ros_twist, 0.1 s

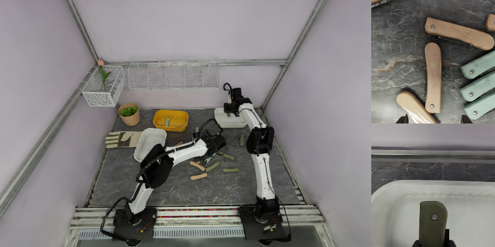R 632 -248 114, 60 0 -80, 0 -100 -1, 23. L 293 -17 90, 40 13 -91, 30 -95 0, 45. Camera -124 70 875, 64 -1 -77, -2 -100 1

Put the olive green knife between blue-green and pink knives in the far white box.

right_twist: {linear: {x: 0.006, y: -0.002, z: -0.082}, angular: {x: 0.00, y: 0.13, z: -0.02}}
right_gripper: {position: 0.000}
left_twist: {linear: {x: 0.047, y: 0.007, z: -0.093}, angular: {x: 0.00, y: 0.00, z: 0.00}}
left_gripper: {position: 0.046}
